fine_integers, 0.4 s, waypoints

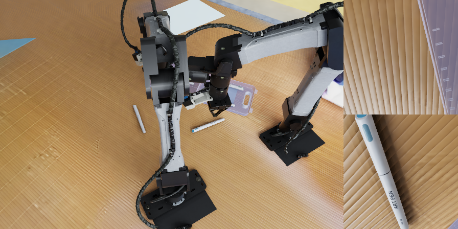R 165 -16 81, 0 -3 -100, 94 -34 1, 37. L 359 94 89, -2 1 -100, 39 -92 -2, 36. Camera -178 332 720, 50 -27 -82, -47 -88 0
16456,-1596,8104,25577,17888,-255,3721,35881,9407,8860,-30661,-6180,273,3630

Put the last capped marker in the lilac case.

15386,774,6030,23143,20989,-95,3724,31644,20299,6912,-31425,822,149,3698
